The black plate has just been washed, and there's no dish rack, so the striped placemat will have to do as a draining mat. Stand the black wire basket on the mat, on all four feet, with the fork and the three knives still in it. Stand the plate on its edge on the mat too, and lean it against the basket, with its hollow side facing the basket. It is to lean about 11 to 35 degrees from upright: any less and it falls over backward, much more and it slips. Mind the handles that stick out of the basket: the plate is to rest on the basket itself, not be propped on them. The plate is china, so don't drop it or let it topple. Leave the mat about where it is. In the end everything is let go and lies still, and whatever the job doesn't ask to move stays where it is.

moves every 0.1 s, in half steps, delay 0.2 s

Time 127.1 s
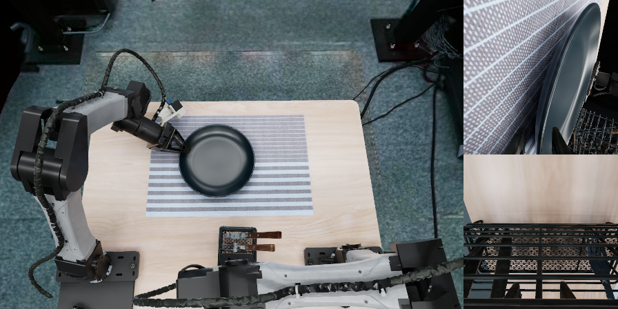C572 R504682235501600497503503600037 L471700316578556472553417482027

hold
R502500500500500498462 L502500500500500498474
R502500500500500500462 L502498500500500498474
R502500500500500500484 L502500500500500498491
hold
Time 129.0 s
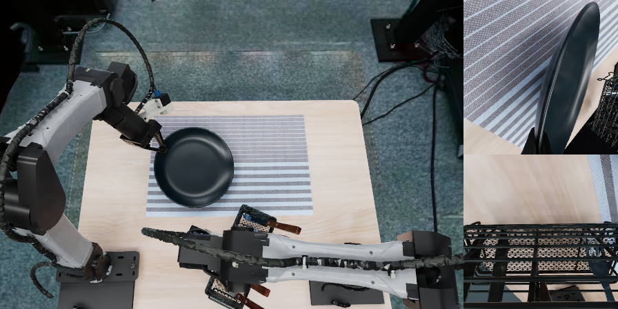C572 R506676246504600496541502591002 L459682311553580472572440465004

R490462571505544508498 L463420463521524532497
R488466569505540506498 L463426469523524534497
R486472567502538504498 L468430477525522536497
R486478569502536504498 L468434483527522536497
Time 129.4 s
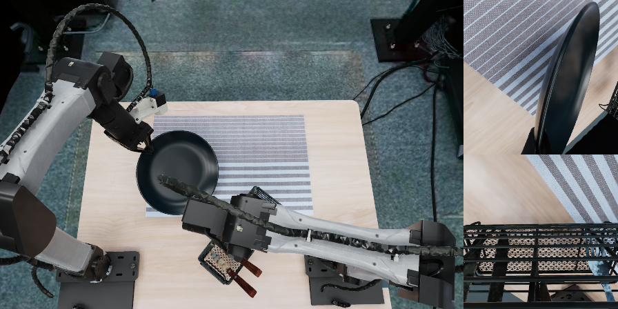C572 R506673258501600496565503576002 L452670306532592478576461448004

R486478569504536504498 L471440488529520536497
R486476567504534504498 L469442493531518535497
R484476566504534504498 L472444496535518535497
R486478567504534504498 L472444502537516535497
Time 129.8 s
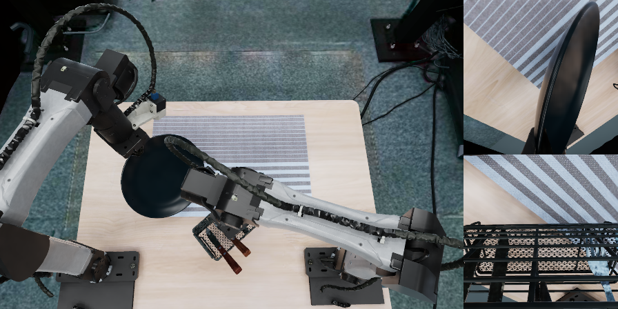C572 R505673267500600496576502564002 L448663304514598486575481436004

R488480567504534504498 L475446508541514535497
R490480567504536504498 L475448514543512534497
R488480565504536504498 L476450520545512534497
R488482565504536504498 L476452524547512534497
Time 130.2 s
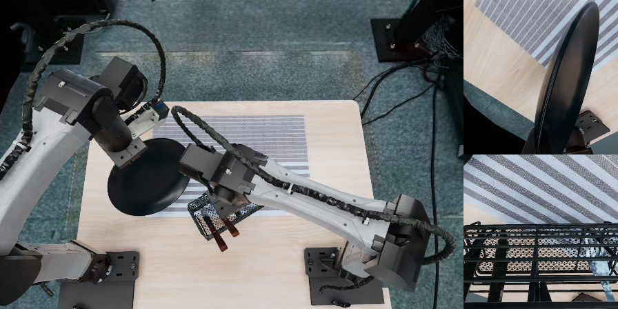C572 R502674278500600496587502549002 L445656301494600503566506425004

R490484565504538504498 L476456528549512534497
R492486565504538504498 L477458534553512533497
R492490565506540503498 L482456542555512531497
R489492563506540503498 L484452548559512531497
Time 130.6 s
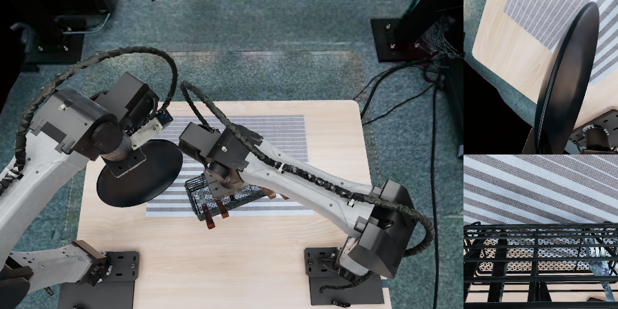C572 R501675286499600496594502534002 L443651300480596521555528422004

R490486549506530503498 L488456547550506522497
R490490545507528505498 L490456551548508518497
R492492543508526505498 L491454553546508516497
R492494543508524505498 L493454553546510516497
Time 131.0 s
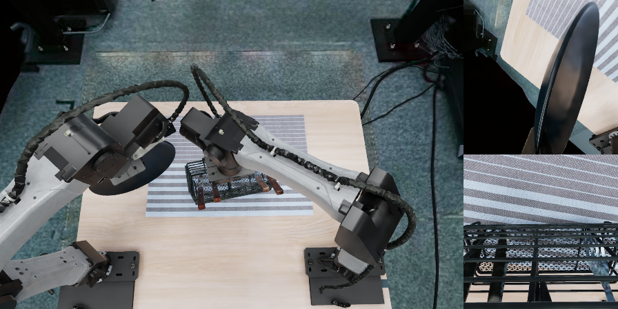C572 R500678293500600495598501518002 L442649301472588537544547423004

R492494541508522505498 L496454549541510514497
R493494535508516505498 L498456546537508511497
R493492531508514505498 L498456546535506509497
R494494527507510505498 L498456544533506507497
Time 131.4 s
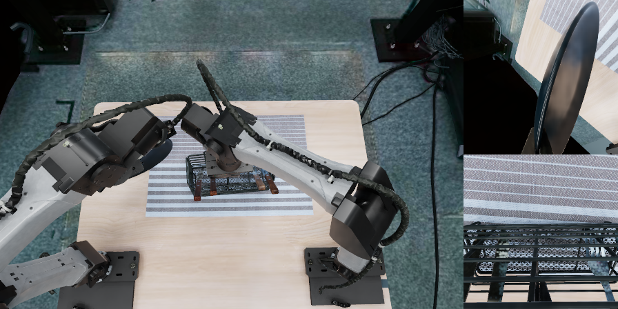C572 R500680296499600496600501508002 L441647304470583547537556426004

R498500524506510503498 L498456544533506505497
R500504522506510501498 L498456544533506505497
R502502520504508502498 L498456542531502505497
R504502518504508500498 L498458540528500504497
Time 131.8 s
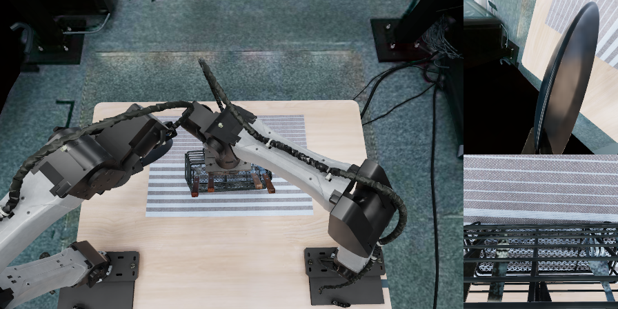C572 R499681298498600497600503505002 L442647305471581551532559426004

R504502518504506500498 L497458538528498504497
R505500516504506500498 L497460536526496502497
R505500516504506500498 L497460534526494502497
R505500516504506500498 L495460533526494502497
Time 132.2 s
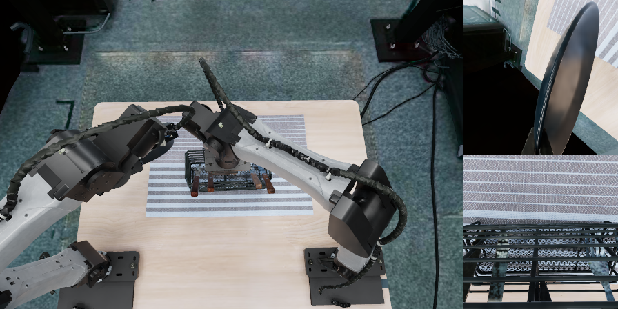C572 R498681298497600497600503504002 L442646306472580554529560425004

R505500516504506500498 L495460533526494502497
R505500516504506500498 L495460535526494502497
R505500516504506500498 L495460535526494502497
R505500516504506498498 L495460533526494502497
R505500516504506500498 L495460535526494502497
R505500514504506500498 L495460533526494502497
R505500514 L495460533526494502497
R505500512 L495460535526494502497
